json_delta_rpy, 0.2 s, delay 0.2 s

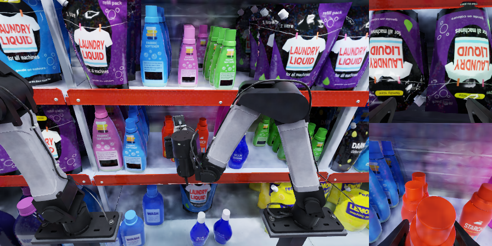R 260 40 133, 99 13 -7, 13 -99 6, 55. L 110 588 225, 83 -1 -56, 2 100 0, 92. Camera -326 40 519, 87 -3 -49, -3 -100 1

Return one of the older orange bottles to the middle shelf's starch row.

{"right": {"position": {"x": 0.0, "y": -0.4, "z": -0.2}, "grip": 0.16}}
